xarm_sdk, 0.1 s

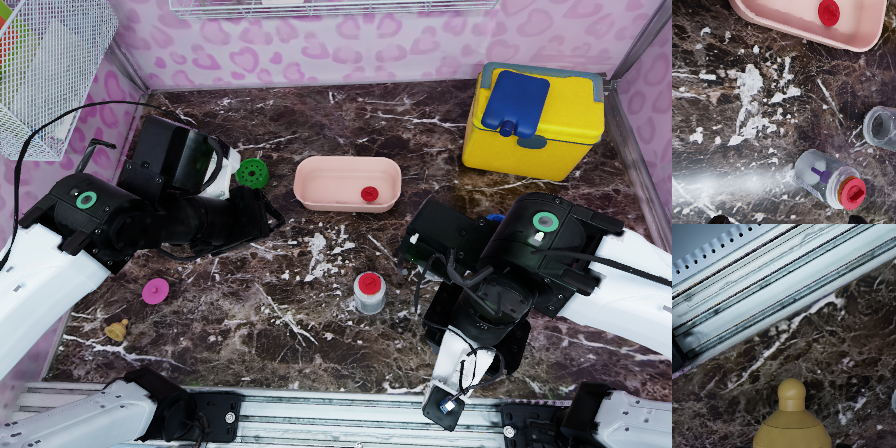R 82 -112 180, -22 12 -97, 49 87 0, 36. L 247 147 208, 36 -40 -84, 10 -88 46, 51. Camera -4 -8 699, 46 9 -88, 4 -100 -8
right.set_servo_cartesian([81.7, -112.1, 179.9, -179.9, -14.6, 150.9])
right.set_gripper_position(331)
left.set_servo_cartesian([247.3, 146.6, 207.5, 151.6, -16.3, 14.8])
left.set_gripper_position(467)

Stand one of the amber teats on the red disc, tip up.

right.set_servo_cartesian([97.4, -69.0, 189.9, -184.6, -23.1, 149.9])
right.set_gripper_position(276)
left.set_servo_cartesian([254.4, 137.2, 215.3, 142.1, -16.5, 24.5])
left.set_gripper_position(479)
